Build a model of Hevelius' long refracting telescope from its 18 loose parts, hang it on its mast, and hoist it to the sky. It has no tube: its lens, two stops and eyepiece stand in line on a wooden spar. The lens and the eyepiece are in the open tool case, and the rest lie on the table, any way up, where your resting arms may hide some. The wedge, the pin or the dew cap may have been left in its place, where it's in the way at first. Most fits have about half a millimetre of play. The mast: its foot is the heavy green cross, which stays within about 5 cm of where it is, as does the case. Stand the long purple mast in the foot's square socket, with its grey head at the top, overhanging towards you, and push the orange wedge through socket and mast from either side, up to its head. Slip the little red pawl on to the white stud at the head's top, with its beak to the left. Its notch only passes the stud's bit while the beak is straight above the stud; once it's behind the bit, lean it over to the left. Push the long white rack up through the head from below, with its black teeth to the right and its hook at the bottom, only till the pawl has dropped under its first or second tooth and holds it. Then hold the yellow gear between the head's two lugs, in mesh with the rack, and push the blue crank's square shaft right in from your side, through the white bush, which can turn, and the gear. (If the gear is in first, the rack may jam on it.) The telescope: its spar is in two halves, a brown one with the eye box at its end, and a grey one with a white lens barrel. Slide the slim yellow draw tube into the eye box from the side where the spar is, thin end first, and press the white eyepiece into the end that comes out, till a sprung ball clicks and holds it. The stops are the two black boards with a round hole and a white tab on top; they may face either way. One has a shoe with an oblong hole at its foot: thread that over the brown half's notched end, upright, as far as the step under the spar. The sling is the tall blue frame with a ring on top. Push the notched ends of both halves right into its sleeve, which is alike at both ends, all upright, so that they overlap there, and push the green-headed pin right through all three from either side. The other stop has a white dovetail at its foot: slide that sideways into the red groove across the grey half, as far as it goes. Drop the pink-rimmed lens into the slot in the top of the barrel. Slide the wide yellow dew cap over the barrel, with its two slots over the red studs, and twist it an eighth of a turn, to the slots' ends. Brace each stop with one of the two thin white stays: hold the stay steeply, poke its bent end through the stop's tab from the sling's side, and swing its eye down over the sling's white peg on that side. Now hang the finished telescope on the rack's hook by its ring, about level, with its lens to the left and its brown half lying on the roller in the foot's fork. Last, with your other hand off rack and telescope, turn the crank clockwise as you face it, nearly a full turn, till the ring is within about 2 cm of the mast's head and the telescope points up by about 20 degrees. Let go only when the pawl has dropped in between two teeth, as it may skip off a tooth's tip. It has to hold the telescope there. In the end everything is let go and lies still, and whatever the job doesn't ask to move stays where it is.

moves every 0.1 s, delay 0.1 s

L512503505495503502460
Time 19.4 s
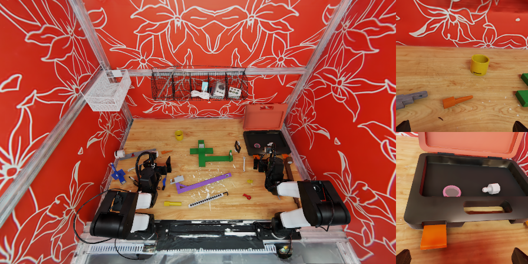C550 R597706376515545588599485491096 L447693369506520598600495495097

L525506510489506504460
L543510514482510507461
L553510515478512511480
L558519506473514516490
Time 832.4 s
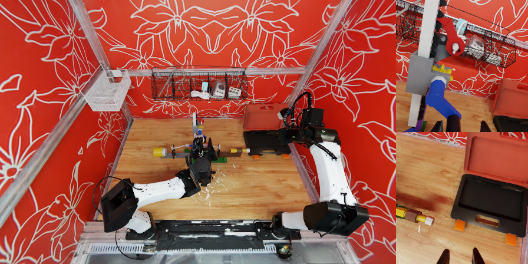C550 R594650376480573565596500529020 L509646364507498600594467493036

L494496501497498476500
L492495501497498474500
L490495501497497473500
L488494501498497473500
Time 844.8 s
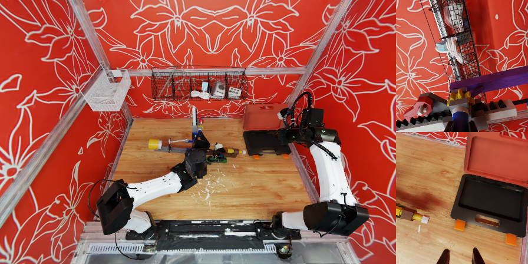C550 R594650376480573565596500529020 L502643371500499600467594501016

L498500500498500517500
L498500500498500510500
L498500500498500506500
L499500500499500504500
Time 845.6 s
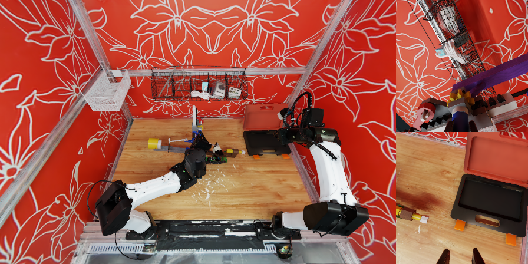C550 R594650376480573565596500529020 L501643371501500600454589500015

hold
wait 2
L500499500500500493500
L500499500500500486500
L500499500499500479500
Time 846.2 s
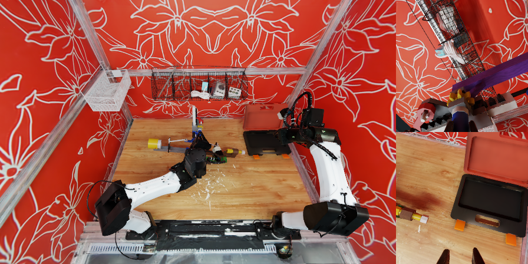C550 R594650376480573565596500529020 L501643371501500600455589500015

L500499500499500473500
L500500499499500470500
L501500499500500469500
L501500499500500476500
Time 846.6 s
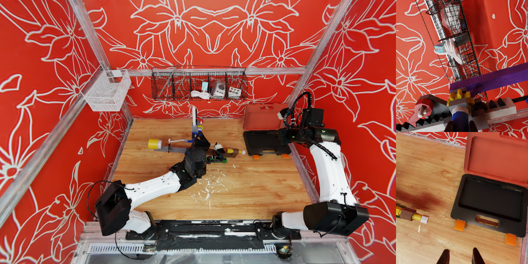C550 R594650376480573565596500529020 L501643371501501600475597499015

L502500499500500483500
L502500499500500488500
L502500499500500491500
L502500499500500492500
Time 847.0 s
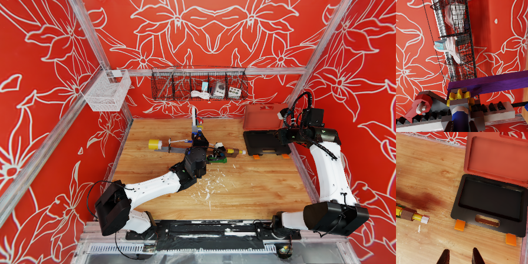C550 R594650376480573565596500529020 L501643371501501600483599499015

L502500499500501493500
L502500499500501494500
L502500499500501496500
L502500499
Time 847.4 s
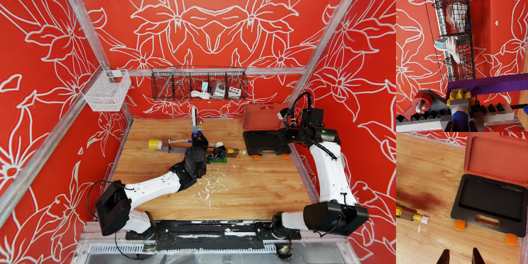C550 R594650376480573565596500529020 L501643371501501600489599499015

L502500499
hold
hold
L501500499500500501515
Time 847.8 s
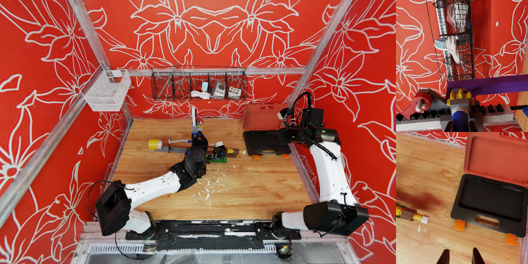C550 R594650376480573565596500529020 L501643371501501600490599499015

L501500499500500501515
L500499500501500500510
L499497500
L500496500
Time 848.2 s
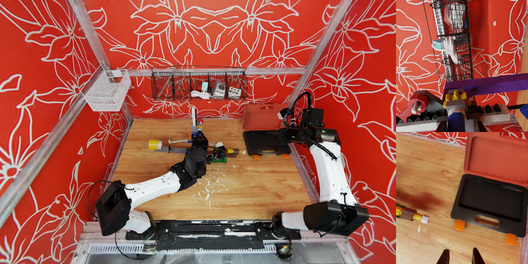C550 R594650376480573565596500529020 L501644371501502600488599498029

L500496500
L500497500
L500498500
hold
hold
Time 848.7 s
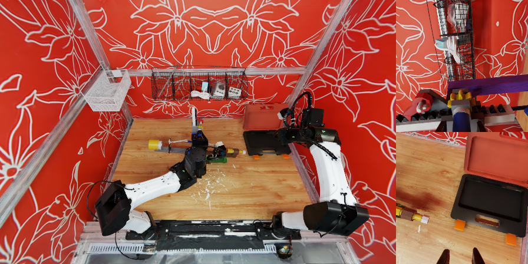C550 R594650376480573565596500529020 L501642371501500600490599500029

L500502500
L500503500
L500503500
L500503500
L500502500
hold
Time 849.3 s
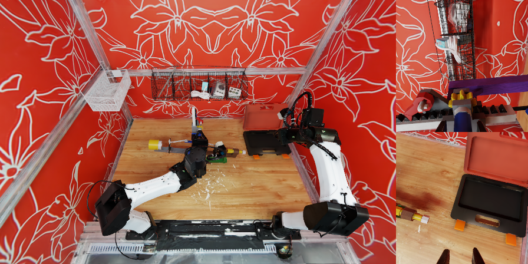C550 R594650376480573565596500529020 L501643371501500600490599500029

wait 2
L499501494
L499501488501499499500
L499500478
L497494470502500498500
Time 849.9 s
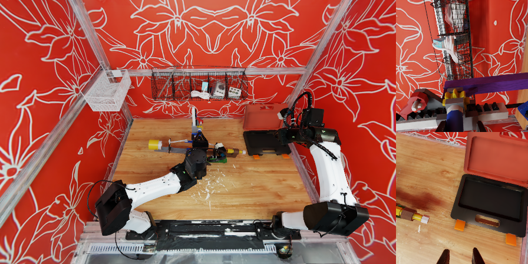C550 R594650376480573565596500529020 L502645368500501600488599499029

L495491467502500495500
L492491469501499493500
L492490479501498479500
L492492487500498466500
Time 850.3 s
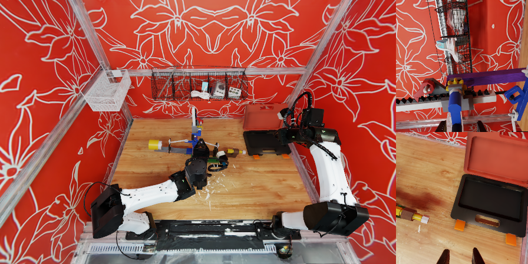C550 R594650376480573565596500529020 L502644359502500600492600500029

L493493494499499448500
L494493496499500435500
L495493496499500425500
L496493496499501419500
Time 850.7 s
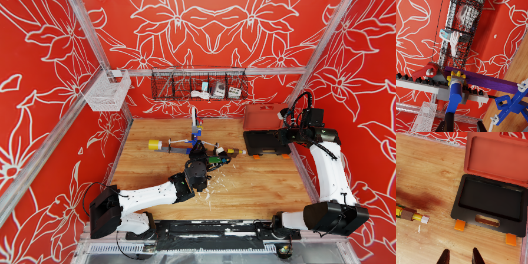C550 R594650376480573565596500529020 L501644358500500600542591500029

L496494497499501416500
L497494497499502415500
L497494497499502414500
L497494497499502414500
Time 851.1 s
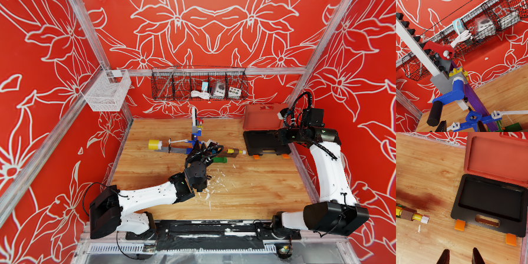C550 R594650376480573565596500529020 L501644358500500600594534500029

L496495498499501414500
L495496499499501415500
L495496499499501415500
L496496499499501415500
